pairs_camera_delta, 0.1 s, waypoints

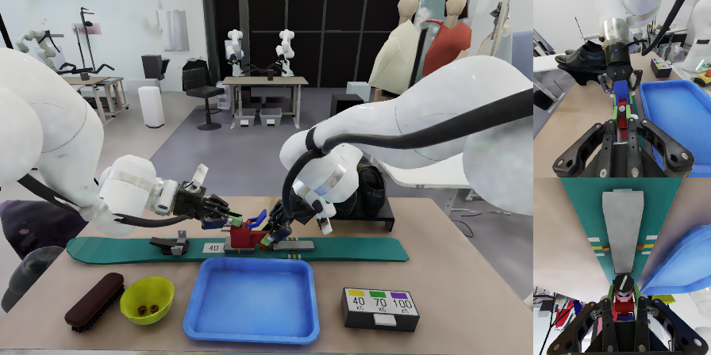R -2 163 825, -60 71 36, 3 47 -88, 37. L -80 112 797, 94 31 18, 1 47 -88, 13. Camera 590, 0 -88 -47

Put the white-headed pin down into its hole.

R: position x=+0 y=+0 z=+0 rotation rx=+0.1 ry=-0.3 rz=+0.1 grip=-37 | L: position x=+0 y=+8 z=+6 rotation rx=+0.0 ry=-0.2 rz=+0.1 grip=-10
